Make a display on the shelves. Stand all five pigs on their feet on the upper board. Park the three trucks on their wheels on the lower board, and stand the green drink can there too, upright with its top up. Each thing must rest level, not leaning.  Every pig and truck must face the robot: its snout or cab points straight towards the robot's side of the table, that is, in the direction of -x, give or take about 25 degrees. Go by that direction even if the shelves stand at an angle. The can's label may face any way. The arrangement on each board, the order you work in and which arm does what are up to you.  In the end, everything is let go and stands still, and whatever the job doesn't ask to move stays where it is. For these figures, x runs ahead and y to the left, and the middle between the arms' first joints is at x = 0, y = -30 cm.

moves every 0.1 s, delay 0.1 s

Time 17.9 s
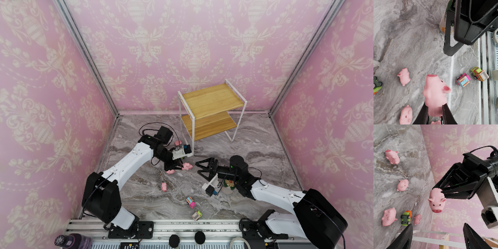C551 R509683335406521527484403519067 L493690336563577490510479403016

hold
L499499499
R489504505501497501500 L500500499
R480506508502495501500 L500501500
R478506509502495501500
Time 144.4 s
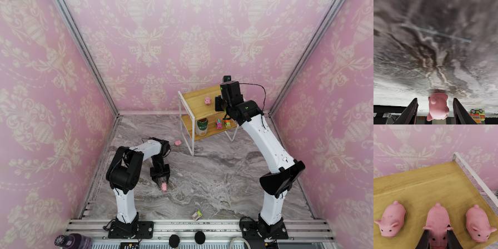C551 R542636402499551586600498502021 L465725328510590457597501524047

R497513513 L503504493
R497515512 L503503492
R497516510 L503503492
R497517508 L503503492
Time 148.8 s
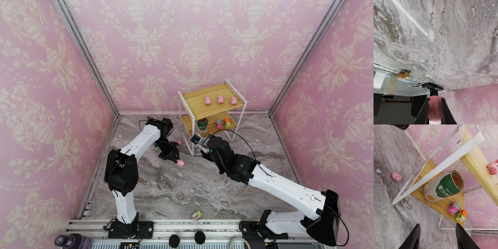C551 R521657358476544587558434549047 L487694345547584472556496583015

R472519476523479477500 L506484505504497496490
R471518477523479478500 L505487504504498497490
R470516478524480479500 L504487505505499497490
R468517479525480479500 L504487505505500497490
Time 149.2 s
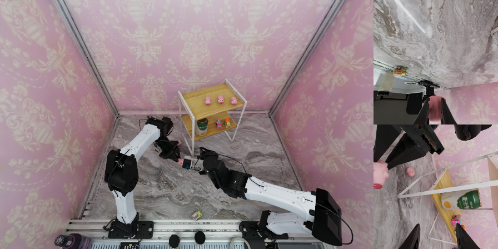C551 R512671348464537586519413546047 L489692346549583473552497585015

R469520478525481478500 L504487505506500497490
R472522477525481478500 L504487505506500497490
R479516479523484482500 L504487505506500497490
R484510481521487486500 L504487505506500497490
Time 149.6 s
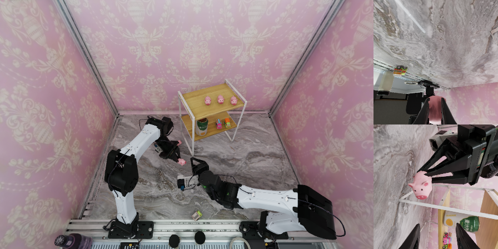C551 R504680341455532583490405531047 L489692346549583473552498586015

R489503485517490491500 L503487505506500497490
R492500488513493494500 L503488504505500497490
R496497493509496497500 L503489504505500497490
R498498495506498499500 L503489504504500497490
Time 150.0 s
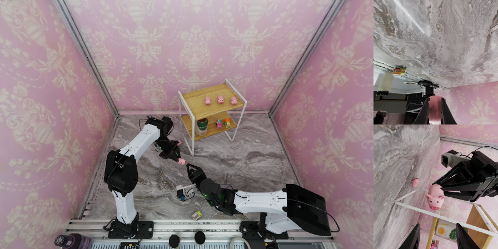C551 R500684336448526582473405513047 L489692346550583474552496586015

R499500497503499500500 L503489504504500497490
R500503497 L502489504504500497490
R500503497 L502490504504500498490
R500504496 L502490504504500498490
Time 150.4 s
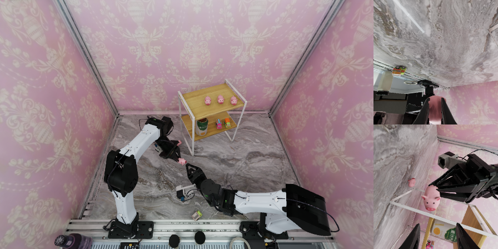C551 R499683336447523582471405508047 L489692346550582474552496586015

R500504496 L502490504504500498490
R500504496 L502490504504500498490
R500504497 L502490504504500498490
R500504496 L502490504504500498490
R500503497 L501492503504500498490
R500502498 L501494501503500498490
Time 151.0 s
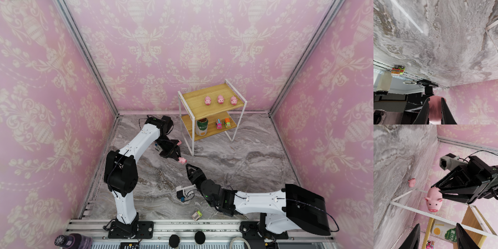C551 R499683336447523582471405508047 L490690347551582475552494585015

R500503498 L501497501
R501503498
R501503498
R501503498
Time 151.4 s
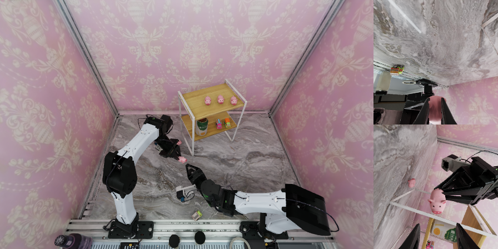C551 R499683335447523582471405508047 L490689347552582477551492585015

R500503498
R500502498
R500502498
R500502499
R500502499 L499502499
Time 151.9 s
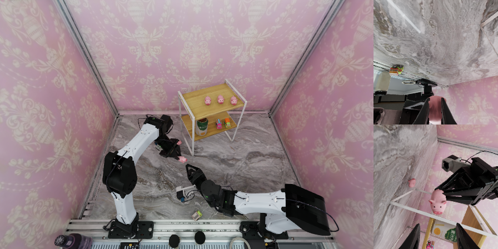C551 R499683335447523582471405508047 L490689348552582477551491585015

R500502499 L499502499
R501502499 L499502499
R501502499 L499502499
R500502499 L499502499
L499502499
L499502499
R499502505505497502519 L499502499
R498502511509493502519 L499502499
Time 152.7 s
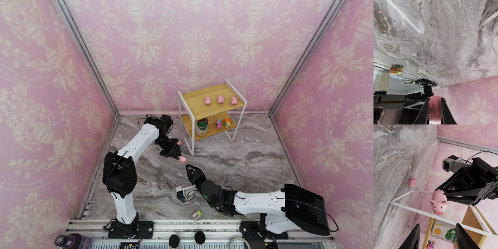C551 R499683335447522582472404508052 L490689348552582478551491585015

R492503518509492502510 L499502499
R487497521507493503500 L499501499
R484489516506494505500
R482486512504494505500
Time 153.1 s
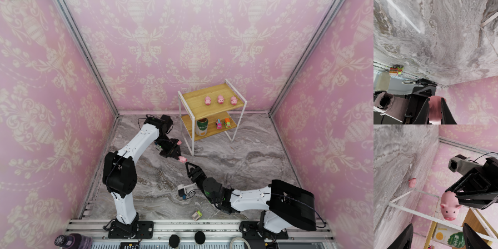C551 R499689340445520581469405502066 L490689348552582477551491585015

R482483512504496506500
R484485513503497505500
R486489512502498504500
R489491510501498503500
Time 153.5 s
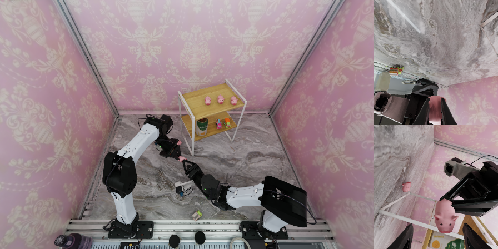C551 R495688344442516580471404498066 L490689348552582477551491585015

R491491508501498503500
R491492508501498503500
R491493509501498502500
R490493510501498502500
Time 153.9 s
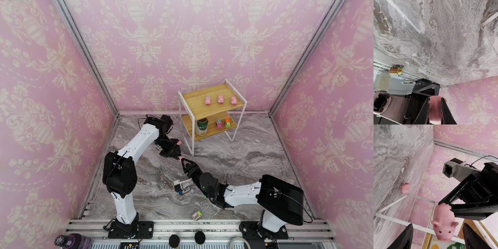C551 R494688345442516580471404498066 L490689348552582477551491585015

R492492508501498503500
R493492506501498503500
R494492504
R495492504
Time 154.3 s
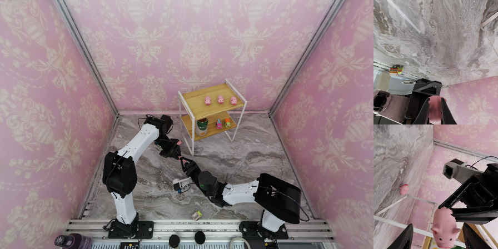C551 R493688347441516579471404498066 L490689348552582477551491585015

R495492504
R495492504
R495492504
R496492504
R496492503500498503500
R497493501500498503500
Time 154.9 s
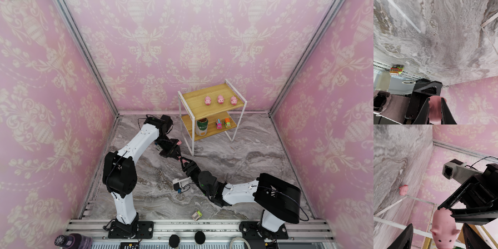C551 R492688347441516579472404498066 L490689347552582477551491585015

R498494500499498502500
R498494500
R498494500
R499494501
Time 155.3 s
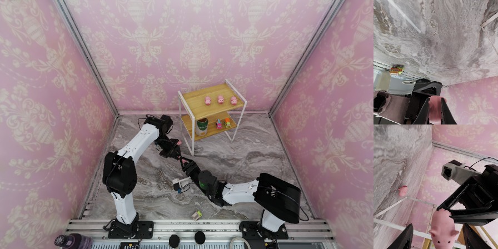C551 R492687347440515578472404498066 L490689347552582477551491585015

R499494501
R499494501
R499494501
R499494501
R499494501
R499494501
R500495500
R500496500
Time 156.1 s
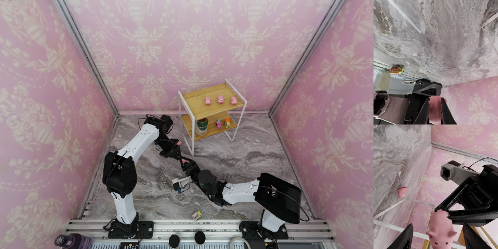C551 R491687347439516578473404498066 L490689347552582477551491585015

hold
hold
hold
hold
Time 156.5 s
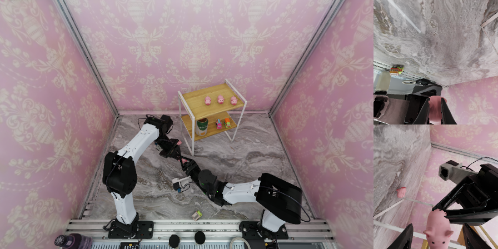C551 R491686347439515578474404498066 L490689347552582477551491585015

hold
R500499500501500500460
R500500500501500500460
R500500500501500500460
R501501500500500500473
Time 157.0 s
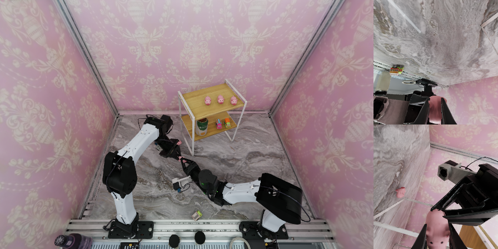C551 R491686347439515578474403498027 L490689347552582477551491585015

R501501500500500500476
R501501500500500500477
R501500500501500500477
R501500500501500500478
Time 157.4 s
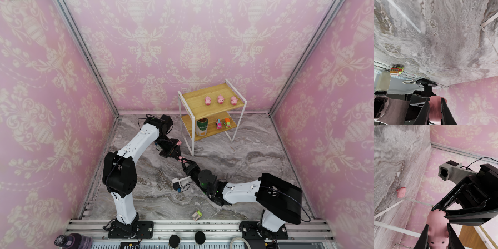C551 R491686347439515578474404498024 L490689347552582477551491585015

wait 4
L500501500500500500529
L500501500500500500529
L500501500500500500523
hold
R500503499
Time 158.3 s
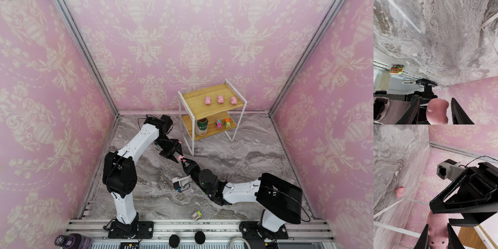C551 R491685347439514578475403497024 L490689347552582477551491585042

R500504499
R500505499
R500505499
R500505499
R500505498
R500505499 L494490503
R500505499 L488480506
R507504489 L479470509507504499500
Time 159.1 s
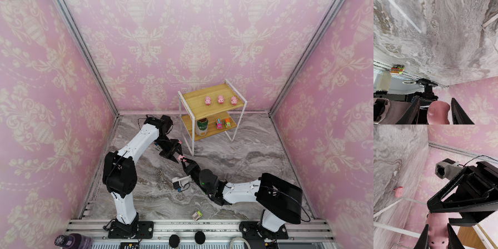C551 R491685347439513578475403497024 L489688347552582477552491585042

R514502480 L471466510512506499500
R518491483493504505490 L466473504520511500500
R516478491488508511490 L465475500528515500500
R512469508481513518490 L466475497536518501500
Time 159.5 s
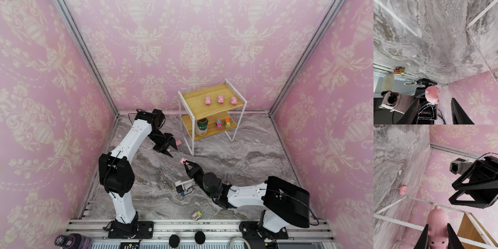C551 R495683343439514578477403499024 L482681351554583484555480581042

R510469519476517520490 L467477500540520503500
R510466526473519523490 L468482505542520505500
R515467528472520524490 L468485509542519507500
R523470527471522524490 L468487509543519510500
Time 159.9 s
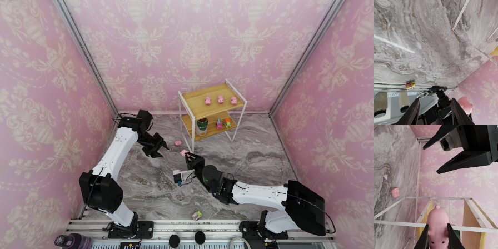C551 R497669348445514582502402518024 L472675348553585503567456560042

R526471525472522525490 L468485510543518512500
R529472522473522525490 L469484510544518514500
R532472520474523526490 L468483511544517516500
R535473519475523527490 L468484510543517519500
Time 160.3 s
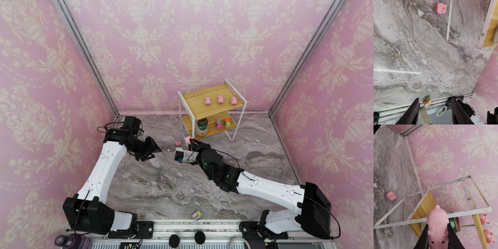C551 R503655357457520588533413536024 L463673346549583525578445530042

R537474518477524528490 L468483510543516521500
R538476517478525529490 L469482510542515524500
R538478516480525529490 L468482509542513525500
R537481517481526529490 L469481509541512527500
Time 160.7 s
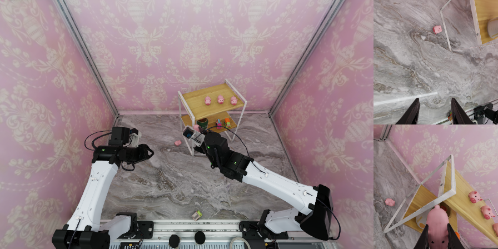C551 R511645363467526591561432541024 L455672345543579545587451503042

R535487518482526529490 L468480509540510528500
R534493520482527528490 L472479510535508527500
R534496520483527528490 L475479510532506525500
R535497520485527528490 L480480511526505521500
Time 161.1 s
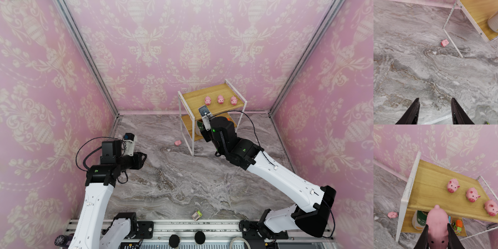C551 R522633370481530593590466529024 L446672343531568566595477479042

R536496519486527528490 L483482511521503517500
R530502522489523523490 L488481512516501512500
R524507525491519517490 L492483511512500508500
R515514523492512509490 L493484510510499505500
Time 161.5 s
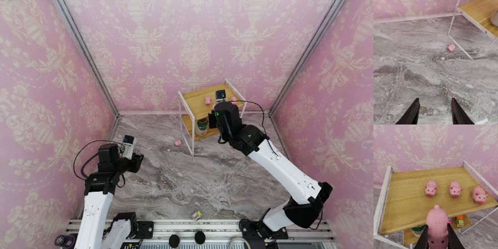C551 R532628378494535593600496508024 L442671343526563573596492472042

R508516520493507504490 L494485509509499504500
R502512511495503502490 L495485508509499504500
R500508504497501501490 L495485508509498503500
R500504501 L495485508508498503500
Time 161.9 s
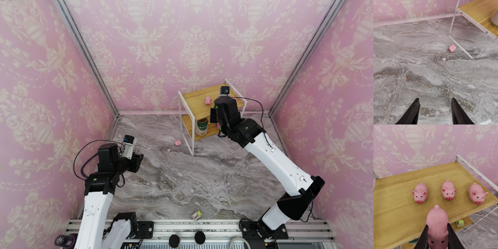C551 R535632384499539592600502501023 L442670344526562574596494471042

R500504500 L495486508508498503500
R501504500 L495486508508498503500
R501504501 L495485508508498503500
R501504501 L496486508508499502500
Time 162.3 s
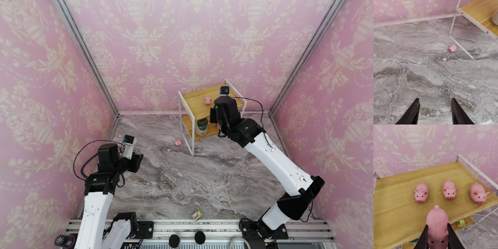C551 R534632384498539592600502501023 L442670344525562574596495472042

R501503501 L496485508508499502500
R501504501 L496485508508499502500
R501503501 L496485508508499502500
R501504501 L496485508508499502500
R501503501 L496485508508499502500
R501503501 L496485508508499502500
R501503501 L497487507507499502500
R501503501 L498489505506499502500
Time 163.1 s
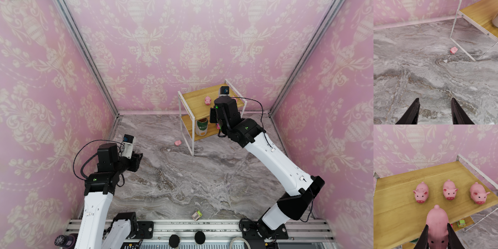C551 R534632384498539592600502501023 L441669345525560576596496472042

R501503501 L498492503504499501500
R501503501 L499494502
R501503500 L499496501
R502504500 L499497501
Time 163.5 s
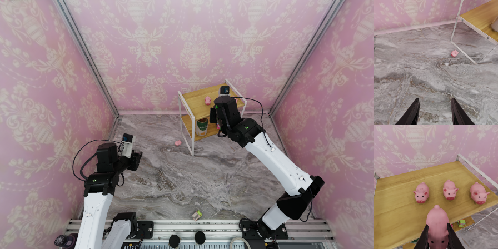C551 R534632384498540592600503501023 L441668345524558578596497472042

R502503500 L499497501
R501502500 L499497501
R501502500 L499497501
L499497501
L499497500
L499498500
R501505509497502498490 L500498500
R500508518495503498490
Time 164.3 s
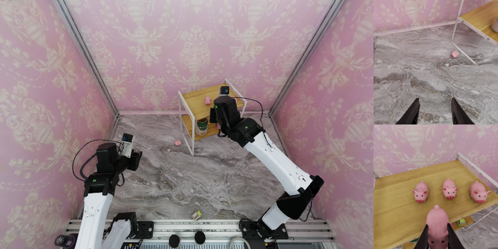C551 R534632384498540592600503501023 L441667346524558578596498472042

R500510525494503498490
R501512522494502498490
R501511515495501499490
R500510508496500500490
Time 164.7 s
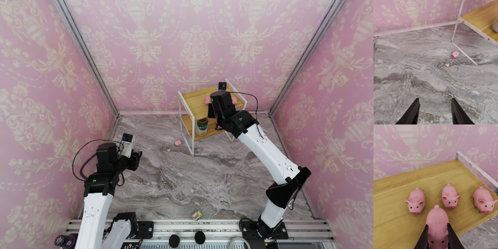C551 R535635392503545589600500496023 L441667346523558578596498473042

R499510505
R498510504
R498511505
R497512505
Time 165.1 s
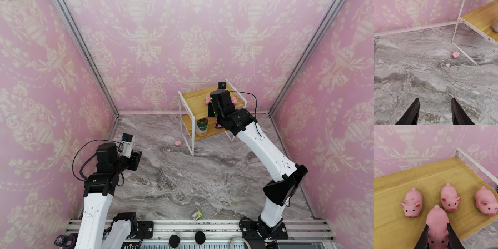C551 R535637393504546588600500496023 L440667346523558578596498473042

R497514504
R496513503
R496511503
R497504502
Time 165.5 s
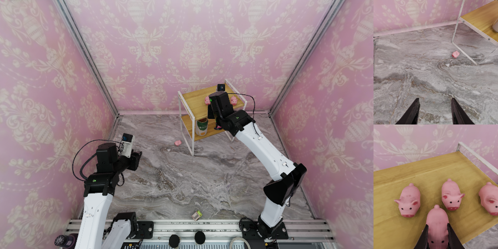C551 R535641394504548587600499496023 L440667346523558578596498473042

R498502500
R499502500
R499502499
R499502499
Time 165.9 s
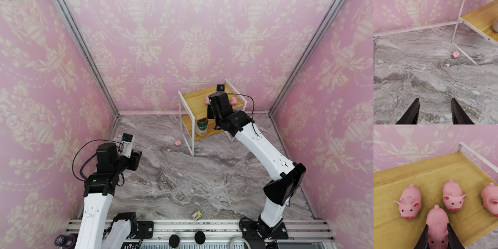C551 R535641395504547588600500495023 L440667346523558578596498473042

R499502499
R499502499
R499502499
R499502499
R499502499
R499502499
R499502498
R499502498
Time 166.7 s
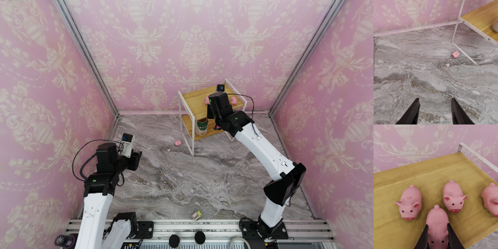C551 R535641395504547588600500495023 L440667346523558578596498473042

R500502498
R500502498
R500502498
R500502498
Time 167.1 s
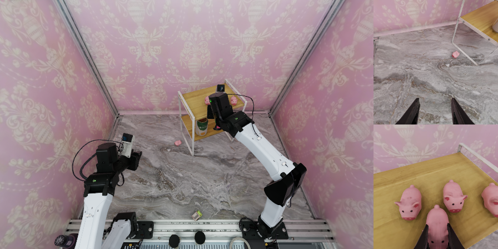C551 R535641395504546589600501495023 L440667346523557579596498473042

R500502498
R500502498
R500502498
R500502498
R500502498
R500501498
R500501498
R500502498
R500501498499499499534 L503504509499503501507
R500502498499499499534 L506509518498507502507
R500501498499499499527 L511516528497511503500
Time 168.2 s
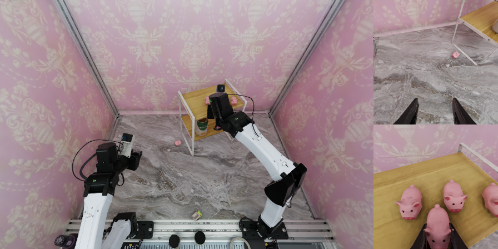C551 R535641395503546589600501496029 L440667346523557579596498473045

R501497499 L516524535496515504500
R501497499 L517523531497515504500
R501497499 L519521530500516504500
R501497499 L521519529502517504500
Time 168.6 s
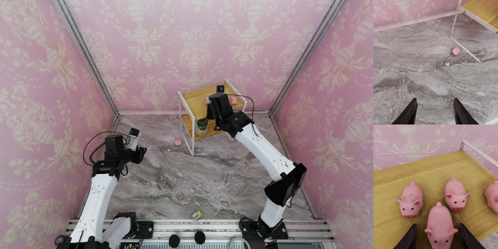C551 R534642395502547588600501497056 L443676356528564571593498464048

R501497499 L522521531501518503500
R501493492 L523526530500519503500
R501489485 L524526529500519503500
R500486480 L525525527500519503500
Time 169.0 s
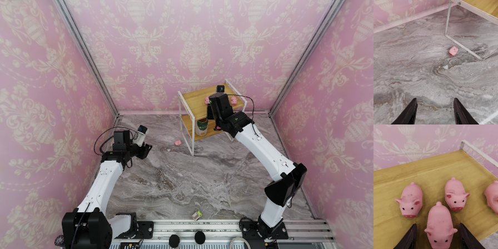C551 R535642394502548588600501497056 L447684366536567565588500452048

R503480472 L527526527500520502500
R503476466 L528527526500521502500
R507474463 L528528524500521501500
R521483467501502500500 L529528521500521501500
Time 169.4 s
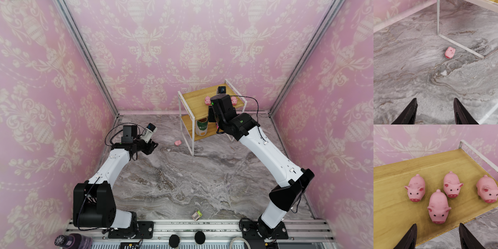C551 R534637386500549587600500500056 L453693375543569557579501439048

R533495473499502499500 L530528520500521500500
R540504476497501498500 L531528520499521500500
R529503486 L525521512499517500500
R526505487499498499500 L525522510499517499500
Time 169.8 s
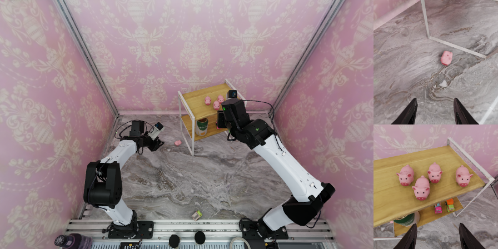C551 R544635376501550586600500499056 L460701383551571549568502427048

R525509486499496500500 L526523509498517499500
R531513482498495499500 L530529513497519499500
R521502489501496501500 L524527505496516499500
R517501488502495502500 L521526499496515499500
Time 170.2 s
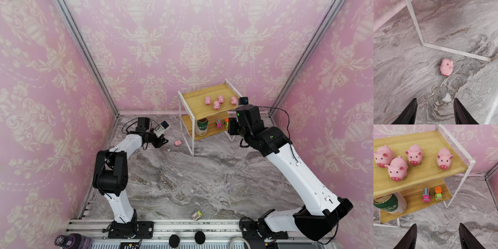C551 R555640370501555583600498500056 L466706390556570543558503419048

R517508487502494501500 L519524496495513498500
R524517484500494500500 L521526498495514498500
R516508489502495501500 L518524494494512498500
R512506490503494502500 L516523490494510498500
